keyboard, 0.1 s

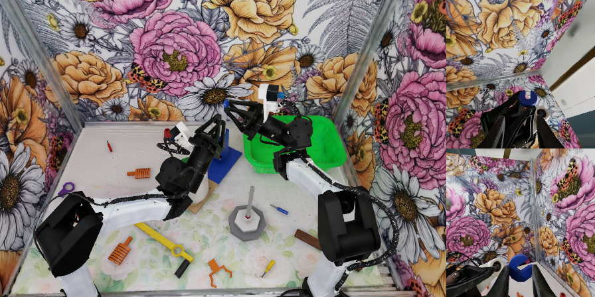R 21 476 549, -89 -33 31, 29 9 95, 25. L -8 500 520, 43 -45 78, -27 -89 -36, 35. Camera 876, 0 76 65, 100 0 0

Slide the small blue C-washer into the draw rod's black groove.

R> x25 L> d1 r8 w4 i1 l1
